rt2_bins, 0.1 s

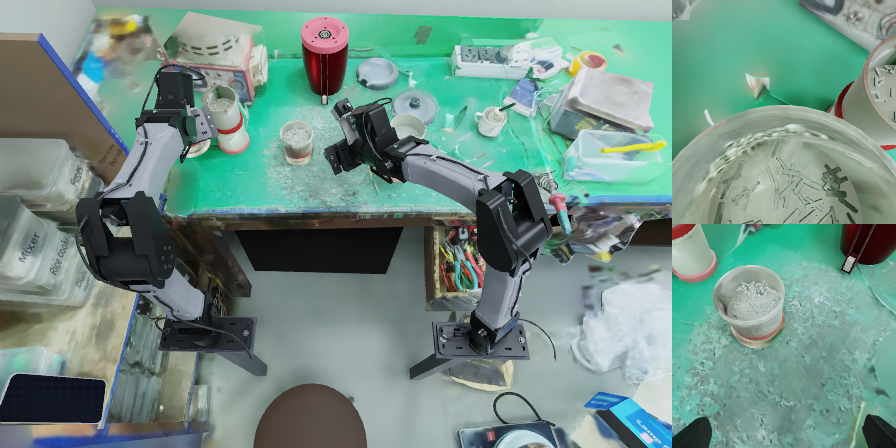R 427 14 155, 62 44 -65, 58 -82 0, 92. L 429 386 194, 59 32 -74, 46 -89 -1, 85. Camera -166 27 892, 46 0 -89, 2 -100 1

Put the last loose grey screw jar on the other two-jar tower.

0 131 133 122 129 127 130 0 129 127 133 128 128 127 27
